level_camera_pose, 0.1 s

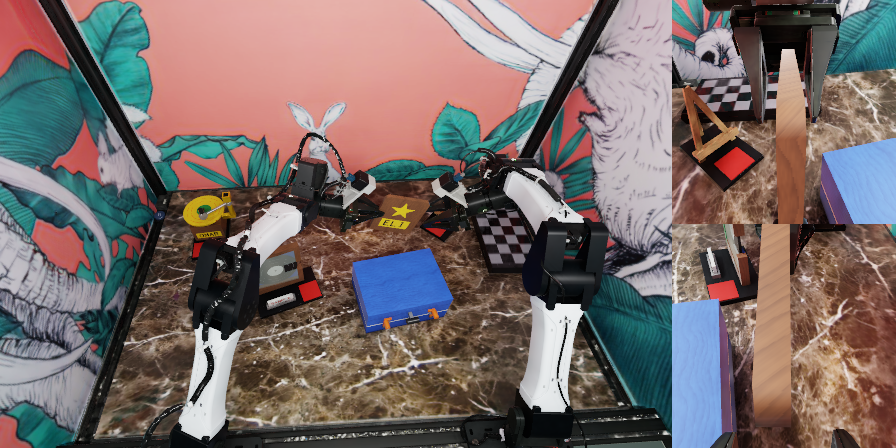R 211 649 548, -89 45 3, 0 -6 100, 40. L 95 630 546, 97 23 2, 0 6 -100, 8. Camera 827, -1 78 63, 100 1 0
R553662387411545503500494600040 L524658387597523502500506400008

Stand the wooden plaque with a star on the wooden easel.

R550662387410544504501494600041 L523657387597523502501506400000
